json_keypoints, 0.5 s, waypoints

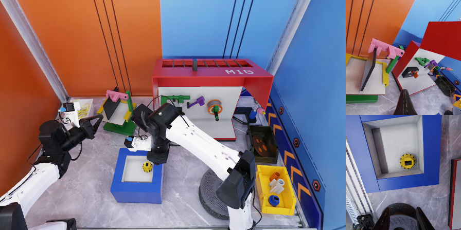R 229 -9 219, 4 12 -99, 99 -15 2, 38. L 379 219 267, 82 -57 -9, -46 -74 49, 0. Camera -127 -58 873, 65 -1 -76, -1 -100 0
{"right": {"points": [223.4, -23.4, 337.7, 200.1, -4.7, 217.9, 257.3, -13.7, 219.4]}, "left": {"points": [280.7, 287.6, 277.0, 374.1, 211.7, 271.6, 383.3, 226.4, 261.7]}}

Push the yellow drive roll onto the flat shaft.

{"right": {"points": [248.5, 39.1, 289.5, 222.7, 43.9, 168.9, 280.1, 41.1, 170.3]}, "left": {"points": [280.8, 287.7, 276.8, 374.0, 211.7, 271.5, 383.3, 226.4, 261.7]}}
